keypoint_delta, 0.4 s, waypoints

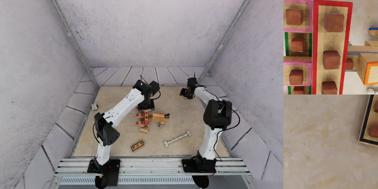R 405 679 580, 7 87 50, 92 13 -36, 56. L 33 562 339, 9 99 10, 99 -10 9, 57. Camera 784, 0 76 65, 100 0 0

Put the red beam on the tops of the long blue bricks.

R520519522542509501538495470 L500500500504500500496500500
